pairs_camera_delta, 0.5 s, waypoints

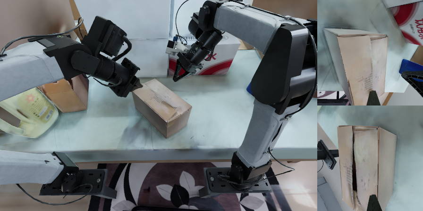R 65 -101 531, -56 63 54, 61 -14 78, 0. L -65 -71 488, 48 14 87, 58 -79 -19, 0. Camera 557, -1 -60 -80

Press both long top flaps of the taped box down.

R: position x=-33 y=+42 z=+16 rotation rx=-2.9 ry=+1.2 rz=+1.3 | L: position x=+19 y=+6 z=+40 rotation rx=+0.1 ry=-0.1 rz=-0.4
